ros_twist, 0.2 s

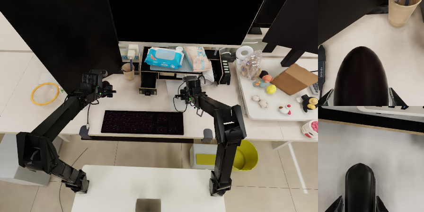R 510 -201 113, 68 9 -73, 13 -99 0, 34. L 441 248 233, 70 -1 -71, -2 -100 -1, 58. Camera -89 -45 980, 50 1 -86, 2 -100 0

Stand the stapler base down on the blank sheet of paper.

right_twist: {linear: {x: -0.005, y: 0.002, z: 0.011}, angular: {x: 0.00, y: 0.01, z: -0.02}}
right_gripper: {position: 0.053}
left_twist: {linear: {x: 0.042, y: -0.121, z: 0.005}, angular: {x: -0.02, y: 0.07, z: -0.04}}
left_gripper: {position: 0.035}
